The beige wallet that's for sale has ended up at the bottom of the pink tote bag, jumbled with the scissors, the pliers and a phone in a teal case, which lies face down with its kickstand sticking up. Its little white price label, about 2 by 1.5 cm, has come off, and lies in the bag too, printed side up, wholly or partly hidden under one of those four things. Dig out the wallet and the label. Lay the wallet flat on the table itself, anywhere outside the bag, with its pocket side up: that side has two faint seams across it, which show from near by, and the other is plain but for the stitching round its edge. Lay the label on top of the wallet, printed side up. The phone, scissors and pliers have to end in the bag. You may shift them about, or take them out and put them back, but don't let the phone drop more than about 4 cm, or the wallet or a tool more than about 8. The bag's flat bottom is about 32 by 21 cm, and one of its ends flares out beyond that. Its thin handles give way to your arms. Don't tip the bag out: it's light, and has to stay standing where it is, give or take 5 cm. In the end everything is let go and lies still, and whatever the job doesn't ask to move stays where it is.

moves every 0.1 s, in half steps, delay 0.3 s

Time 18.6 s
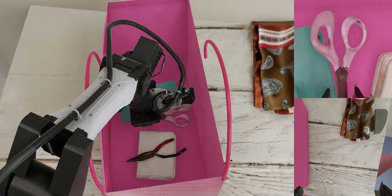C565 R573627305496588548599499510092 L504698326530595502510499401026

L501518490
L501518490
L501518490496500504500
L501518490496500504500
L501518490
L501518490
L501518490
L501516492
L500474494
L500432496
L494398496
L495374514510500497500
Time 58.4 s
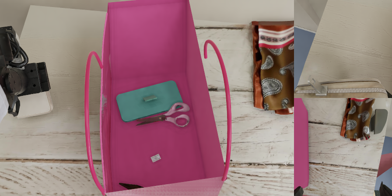C565 R573627305496588547599499510092 L427679346487581557598501521081

L511466511546504509500
L511468511544504509500
L511470511542504509500
L511470511542506509500
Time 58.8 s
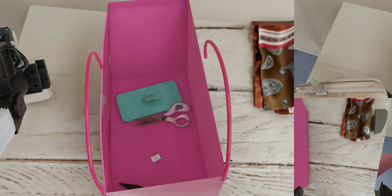C565 R573627305496588547599499510092 L426676352483561577598500521081

L513482513542506509500
L515498513538506508500
L515514511532506508500
L515514513530506508500
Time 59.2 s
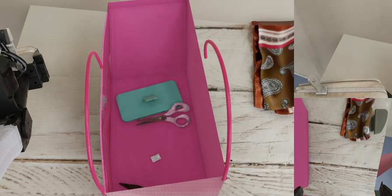C565 R573627305496588547599499510092 L425667358480532593598500522081

L518524507524506505500
L518538501518506505500
L521562489506506502500
L523578483
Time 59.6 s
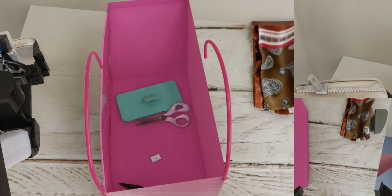C565 R573627305496588547599499510092 L424666362479508597598500521081

L524578475494506502500
L524572471494504502500
L524552463492504499500
L527548456486506499500
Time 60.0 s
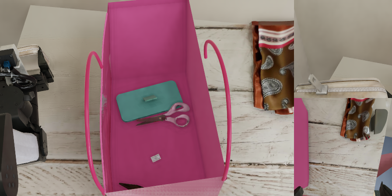C565 R573627305496588547599499510092 L424677361479504598598499521081

L527552446480506499500
L526554441476506497500
L524560439468504496500
L524568439462504496500
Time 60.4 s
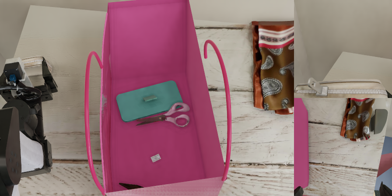C565 R573627305496588547599499510092 L426680356479502598598499521081

L524572443454504493500
L521576447450504493500
L519566457460504496500
L518566461460506496500
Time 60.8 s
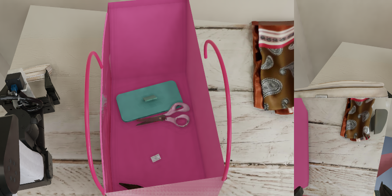C565 R573627305496588547599499510092 L428684349479514597598499521082

L518562465460506494500
L516542471466506494500
L515510485482506497500
L512494493490506499500
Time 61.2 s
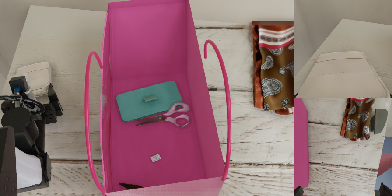C565 R573627305496588547599499510092 L428696344480538590598500521082

L512494495490506499500
L512500493486506499500
L513504491482506497500
L513510489480506497500
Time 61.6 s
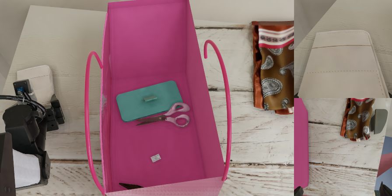C565 R573627305496588547599499510092 L429700341481548586598500522082

L515508489488506497500
L515506489492506499500
L515508489494506500500
L513508489494506500500
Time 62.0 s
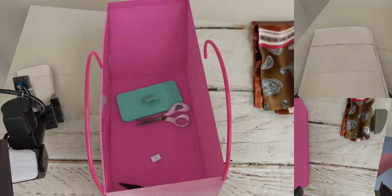C565 R573627305496588547599499510092 L429700341482554582598500522082

L515508489494506500500
L515510489494506500500
L513510489494506500500
L515510487494506500500
L515510489494506500500
L515510487494506500500
L515510489494506500500
L515510487492506498500
L515510489494506498500
L511508491494506500514
L506508492494506500508
L504508496494506500505
L504506498494506500500
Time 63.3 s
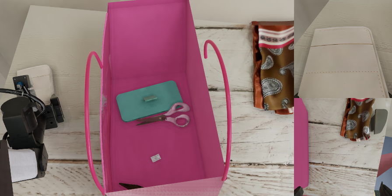C565 R573627305496588547599499510092 L429700341482554582598500521085

L504460498494506500500
L504416496494506498500
L517376491498512502500
L528340504510518505500
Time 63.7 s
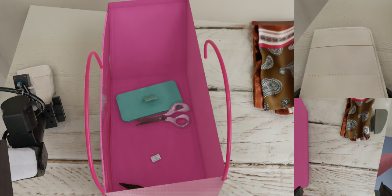C565 R573627305496588547599499510092 L429700342482557580598500521089

L552334501509532509494
L577348491501542510494
L595360482497550512491
L601362480499554512494
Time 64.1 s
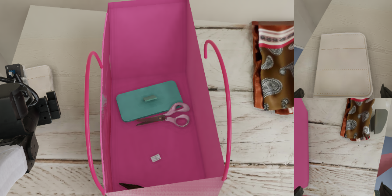C565 R573627305496588547599499510092 L430684337485564575598501519088

L602362476499556512492
L602362474499556512495
L606368473499556512492
L608372471499556510494
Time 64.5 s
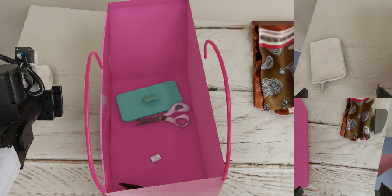C565 R573627305496588547599499510092 L443667332498572569600506497077

L604394470499552510492
L596414472499548508495
L584444473498540506500
L584468473494540508495
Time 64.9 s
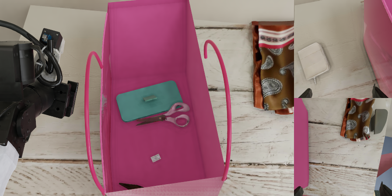C565 R573627305496588547599499510092 L458649327510577563595510472067

L590480470492540507495
L582484471492536507500
L578496471491534509494
L578506469491534509494
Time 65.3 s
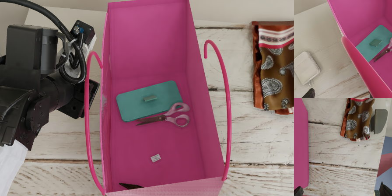C565 R573627305496588547599499510092 L472643323519581556588512453061

L578512467491532509500
L574522465491532511495
L570530464491532511495
L566536464489532511500
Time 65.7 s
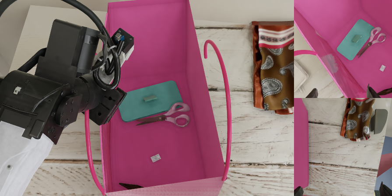C565 R573627305496588547599499510092 L484645319523586546578512439056

L559548462485532511494
L553558459483532511494
L549566455483532511500
L539578450479532511494
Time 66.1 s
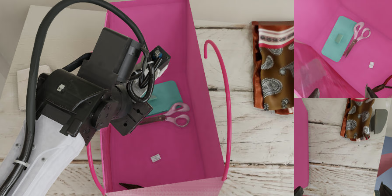C565 R573627305496588547599499510092 L495652315524590538568512428049

L533586450479532509494
L529588452478532507500
L523562457482526503500
L517562457482526499500
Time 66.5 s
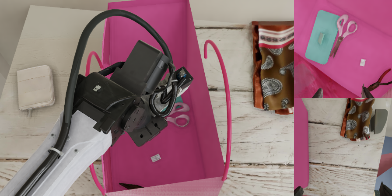C565 R573627305496588547599499510092 L501663310521594527558510419041

L515568457484526497500
L511576451480528497500
L509556454482524499500
L510548463486520497495
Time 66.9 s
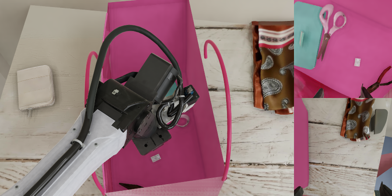C565 R573627305496588547599499510092 L502673307521596519551506414041

L512542471492516494495
L508546468490514495500
L504538466490512497500
L506532470492510498500
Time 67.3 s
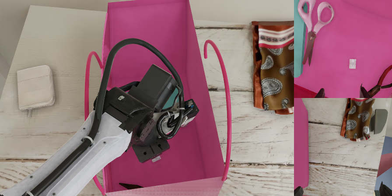C565 R573627305496588547599499510092 L503681305522597514545502411037

L506528472492510496500
L506528472492510498500
L506528472492510498500
L506526474492510498500
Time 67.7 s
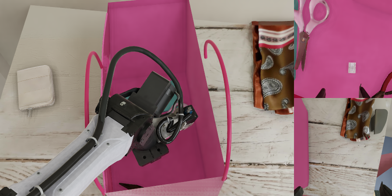C565 R573627305496588547599499510092 L503686304522597512544502410037

L506526474492510498500
L506524474492510498500
L506518472492508496500
L506512472492508496500
